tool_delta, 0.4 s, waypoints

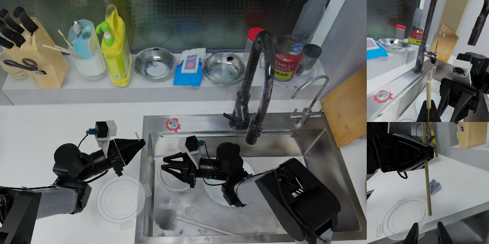R -50 752 345, -99 7 15, 17 24 96, 25. L -117 679 372, 89 -1 46, 45 -26 -86, 3. Camera 858, 0 84 54, 100 0 0

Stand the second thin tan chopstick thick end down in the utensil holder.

R482483425439484516501 L571435446532498509497
